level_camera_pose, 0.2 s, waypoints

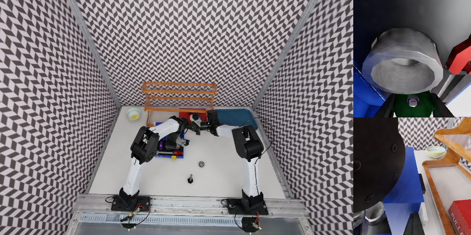R 57 787 575, -96 25 12, 13 1 99, 0. L -66 861 484, -31 95 3, -7 1 -100, 47. Camera 908, -1 77 64, 100 1 0
R514697394404525512513501599000 L483715371469595503493501400047

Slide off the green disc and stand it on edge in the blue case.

L483717371469595503493501400060
